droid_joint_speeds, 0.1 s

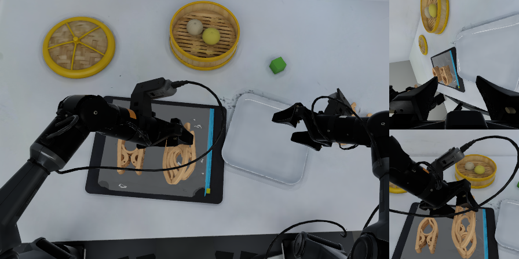R joints -22 74 -53 47 71 -11, 278 -240 164, 29 62 -73, -29 -67 -68, 84. L joints -32 81 -71 -38 63 -9, 231 24 223, 2 -67 -74, 16 73 -66, 62. Camera 3 26 901, 34 -6 -94, -3 -100 5

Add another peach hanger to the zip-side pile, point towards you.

[-0.08, 0.19, -0.19, -0.24, 0.02, 0.10, 0.14, -0.08, 0.14, -0.10, 0.25, 0.03, -0.20, 0.43]
